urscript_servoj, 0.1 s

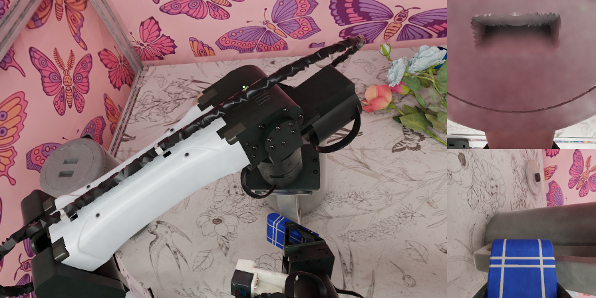R joints 86 88 46 -1 53 -37, 164 48 140, 83 38 -41, 48 -10 87, 51. L joints -52 102 106 -88 -9 -53, 231 53 215, 19 0 -98, 3 -100 1, 34. Camera -2 4 700, 50 27 -82, 14 -96 -23
servoj([1.4944, 1.5367, 0.8077, -0.0094, 0.9267, -0.6450]) # right
rq_move(113) # right
servoj([-0.9110, 1.7726, 1.8495, -1.5315, -0.1627, -0.9318]) # left
rq_move(160) # left

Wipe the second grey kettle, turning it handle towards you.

servoj([1.4139, 1.6204, 0.7591, -0.0276, 0.7773, -0.4395]) # right
rq_move(226) # right
servoj([-0.9072, 1.7836, 1.8611, -1.5647, -0.1354, -0.9308]) # left
rq_move(255) # left
